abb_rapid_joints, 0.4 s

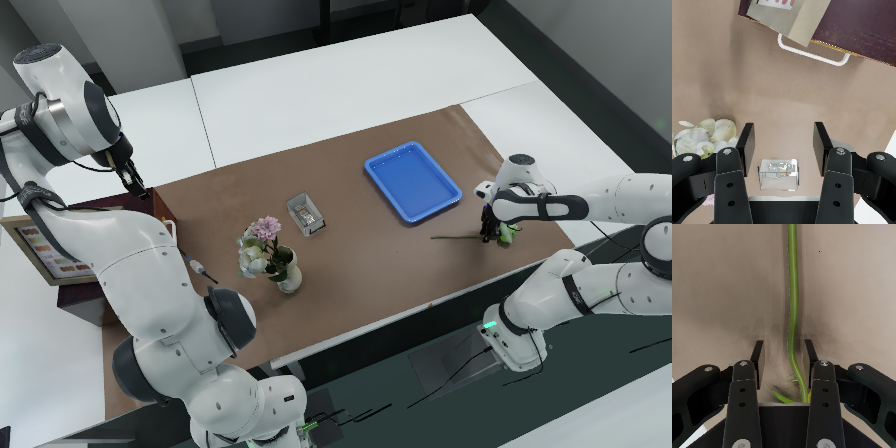R joints 22 -29 -41 -166 -22 131 -63, 276 -465 24, -18 7 -98, 90 -38 -19, 35. L joints -9 1 15 -72 0 73 -93, 515 501 465, -1 0 -100, 98 21 -1, 49. Camera -121 250 1150, 48 -18 -86, -35 -94 0
T_ROB_R: MoveAbsJ [22.2,-29.0,-40.7,-166.1,-21.7,130.6,-63.1], vmax, fine, tool0;
T_ROB_R: g_MoveTo 34.8;
T_ROB_L: MoveAbsJ [-9.3,0.9,14.8,-72.0,-0.1,73.2,-92.7], vmax, fine, tool0;
T_ROB_L: g_MoveTo 48.5;

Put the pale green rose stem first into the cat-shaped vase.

T_ROB_R: MoveAbsJ [23.1,-28.4,-41.3,-166.7,-22.2,132.4,-62.8], vmax, fine, tool0;
T_ROB_R: g_MoveTo 0.1;
T_ROB_L: g_MoveTo 48.7;
